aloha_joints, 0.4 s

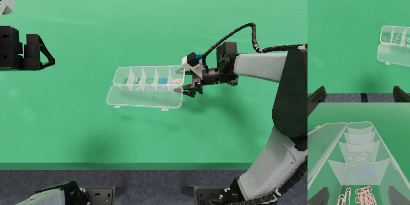R joints -2 117 71 -30 -65 -74, 395 -88 97, 13 91 -40, 99 -14 1, 81. L joints 13 78 99 -83 7 10, 282 274 322, 49 -1 -87, 1 -100 2, 93. Camera 54 7 568, 46 -1 -89, 0 -100 1
[0.219, 1.357, 1.728, -1.447, 0.117, 0.182, 1.00, -0.030, 2.040, 1.247, -0.518, -1.143, -1.289, 0.87]

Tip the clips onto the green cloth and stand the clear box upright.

[0.219, 1.357, 1.728, -1.447, 0.117, 0.182, 1.00, 0.025, 1.916, 1.418, -0.886, -0.925, -1.310, 0.76]
